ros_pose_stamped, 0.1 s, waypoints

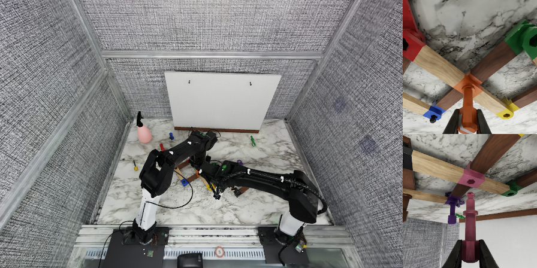R 256 -74 128, 59 -27 -76, 45 89 4, 19. L 301 66 76, -6 2 -100, -25 -97 -1, 19. Camera -124 59 886, 64 0 -77, 0 -100 0
right_pose: {position: {x: 0.2556, y: -0.0738, z: 0.1276}, orientation: {x: 0.225, y: 0.910, z: -0.065, w: 0.343}}
right_gripper: {position: 0.0192}
left_pose: {position: {x: 0.3010, y: 0.0662, z: 0.0760}, orientation: {x: -0.991, y: 0.127, z: 0.031, w: 0.007}}
left_gripper: {position: 0.0194}

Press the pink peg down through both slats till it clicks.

right_pose: {position: {x: 0.2622, y: -0.0731, z: 0.1125}, orientation: {x: 0.214, y: 0.909, z: -0.079, w: 0.348}}
right_gripper: {position: 0.0062}
left_gripper: {position: 0.0067}
